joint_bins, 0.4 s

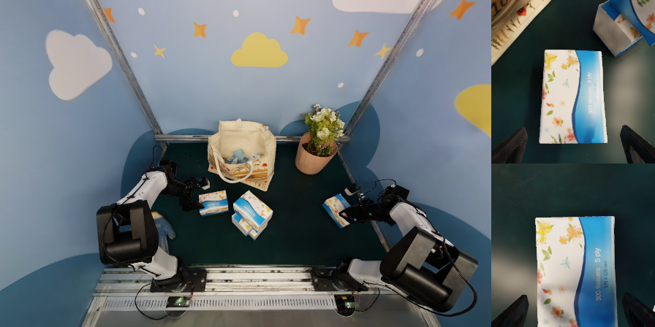R joints -38 79 47 -44 -24 -58, 252 -416 91, 42 19 -89, 38 -92 -2, 93. L joints 11 95 66 -59 38 87, 303 257 117, 12 -60 -79, -98 -22 1, 94. Camera -53 64 798, 63 -1 -77, 0 -100 1

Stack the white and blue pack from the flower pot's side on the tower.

134 135 120 148 129 137 254 128 128 128 128 128 128 255
